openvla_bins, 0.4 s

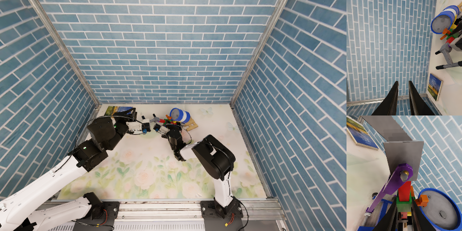R -46 48 834, -33 -64 69, 60 -71 -37, 26. L -179 -17 592, 29 -64 71, 3 75 66, 21. Camera 801, 1 -64 -77

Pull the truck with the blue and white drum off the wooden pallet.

111 138 126 131 132 123 41 128 128 128 128 128 128 57
